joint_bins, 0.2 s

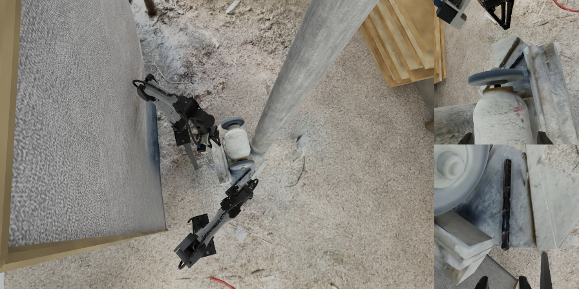R joints 31 70 41 -32 -14 7, 228 -127 1331, 28 45 -85, 50 -82 -27, 23. L joints -48 55 63 -53 10 58, 159 89 1495, 33 -63 -70, -84 15 -53, 46. Camera 85 -245 2701, 7 27 -96, 97 -24 0

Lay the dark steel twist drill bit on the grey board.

128 128 128 128 128 128 65 127 128 129 128 128 128 128
